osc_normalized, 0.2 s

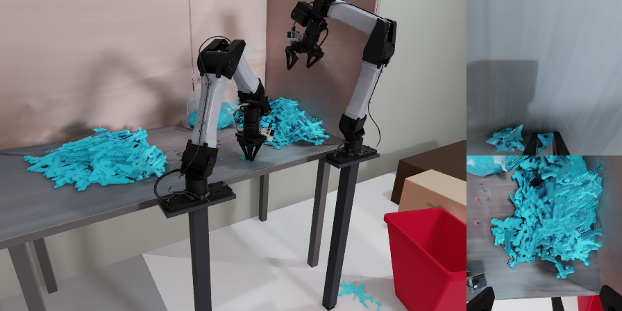R 272 -258 312, 44 -1 -90, -1 -100 0, 95. L 180 19 13, 1 1 -100, -98 -21 -1, 15. Camera -767 620 505, 80 -45 -40, -49 -87 0

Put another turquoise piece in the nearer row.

[0.000, 0.000, 0.000, 0.000, 0.000, 0.000, -1.00, 0.026, -0.021, 0.117, -0.073, -0.042, 0.025, 0.74]
